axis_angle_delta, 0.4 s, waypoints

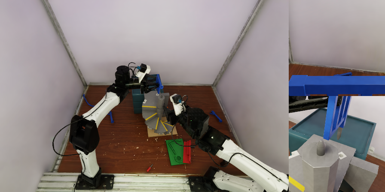R 297 -87 319, 87 44 -24, 47 -87 12, 56. L 415 -20 365, 14 -99 -3, -99 -14 4, 50. Camera -110 35 874, 64 1 -77, 2 -100 0

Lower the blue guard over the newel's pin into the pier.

right position: 0.0 0.0 0.0
left position: -0.7 -0.8 -0.9; rotation: -0.36 -0.81 -0.47 4.7; gripper: 0.8
